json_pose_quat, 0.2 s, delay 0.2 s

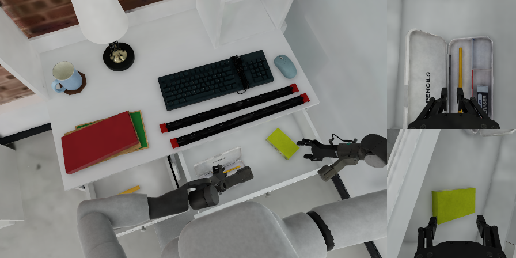R 214 -453 -54, 43 51 -74, 71 31 63, 66. L 243 -131 -72, 31 -47 -83, -94 -5 -33, 15. Camera 105 44 1028, 30 -11 -95, -34 -94 0
{"right": {"position": [0.214, -0.453, -0.054], "rotation": [0.061, 0.469, 0.807, 0.353], "gripper": 0.066}, "left": {"position": [0.243, -0.131, -0.072], "rotation": [0.053, 0.663, -0.688, 0.289], "gripper": 0.015}}

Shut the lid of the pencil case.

{"left": {"position": [0.249, -0.130, -0.051], "rotation": [0.055, 0.626, -0.720, 0.293], "gripper": 0.000}}
